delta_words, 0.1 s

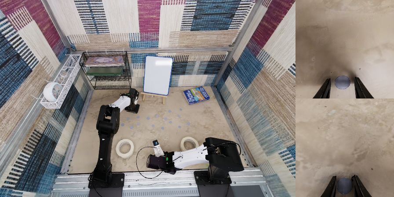R 46 894 249, -20 84 50, 93 0 37, 24. L -128 894 597, 6 97 25, 97 0 -25, 40. Camera 908, -1 78 63, 100 2 0

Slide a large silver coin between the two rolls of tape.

R left 2 up 2 away 1 tipaway 0 open 15 L close 2
